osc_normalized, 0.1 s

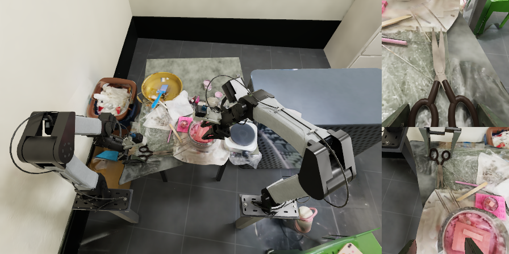R 220 -61 157, -7 69 -72, 100 8 -2, 50. L 188 184 15, -3 -78 -62, -100 0 4, 73. Camera -166 -30 821, 52 2 -86, 4 -100 0

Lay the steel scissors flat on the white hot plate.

[0.000, 0.000, 0.000, 0.000, 0.000, 0.000, -0.09, 0.008, -0.012, 0.030, -0.033, -0.029, 0.001, 0.30]
